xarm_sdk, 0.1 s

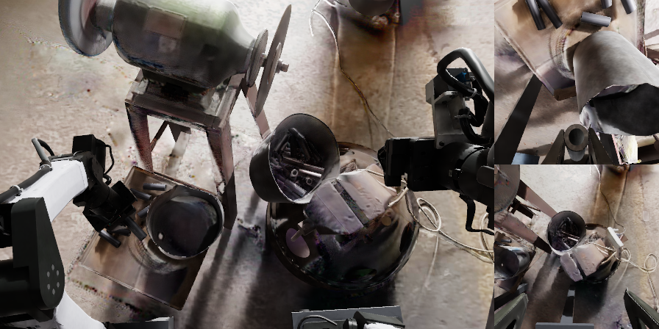R 274 -275 600, 51 1 -86, 1 -100 -1, 92. L 268 233 248, -17 -17 -97, 67 -75 2, 20. Camera 96 -9 1099, 33 -4 -94, -6 -100 2
right.set_servo_cartesian([274.1, -275.5, 600.2, -179.6, -30.6, 0.5])
right.set_gripper_position(850)
left.set_servo_cartesian([268.5, 233.2, 248.3, 178.9, 13.7, 41.5])
left.set_gripper_position(188)

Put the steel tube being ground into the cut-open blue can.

left.set_servo_cartesian([278.3, 166.2, 250.9, 179.4, 6.4, 30.2])
left.set_gripper_position(0)
